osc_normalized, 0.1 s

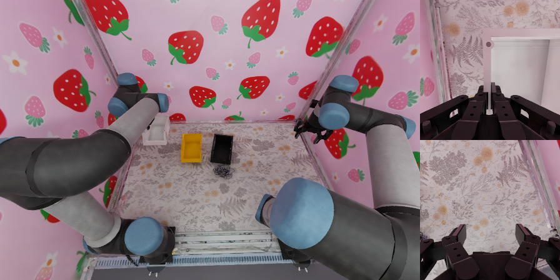R 368 -374 292, 1 0 -100, -42 -91 0, 70. L 528 415 218, 0 0 -100, 0 -100 0, 3. Camera -119 74 895, 63 -1 -78, -2 -100 0

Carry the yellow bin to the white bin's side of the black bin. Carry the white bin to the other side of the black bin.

[0.000, 0.000, -0.005, 0.002, 0.004, 0.000, -0.65, 0.023, -0.045, -0.004, 0.000, 0.000, 0.000, 1.00]
